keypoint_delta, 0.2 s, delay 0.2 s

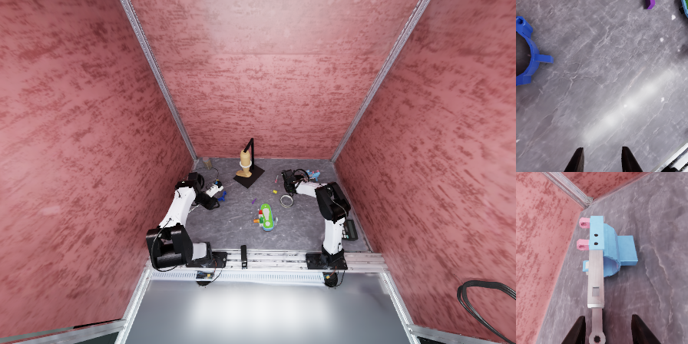R 320 780 589, 68 41 60, 24 66 -72, 35. L -224 731 376, 36 92 17, 80 -21 -57, 29. Camera 873, 1 77 64, 100 -1 0

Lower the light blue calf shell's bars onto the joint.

R504487498502489504503499501 L500500500504499497496501502
